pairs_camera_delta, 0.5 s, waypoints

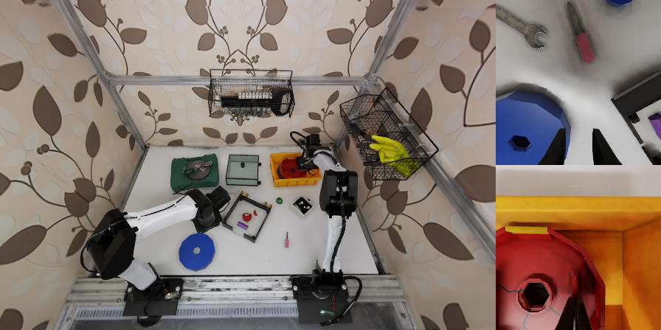R 282 10 1059, -2 24 97, 100 -5 4, 4. L -156 248 840, -5 52 85, 89 -37 28, 26. Camera 885, 0 -63 -78

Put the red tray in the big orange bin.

R: position x=+0 y=+3 z=+2 rotation rx=-0.4 ry=+0.0 rz=+0.0 grip=-4 | L: position x=-65 y=-31 z=+18 rotation rx=+0.3 ry=-24.4 rz=-27.6 grip=+1
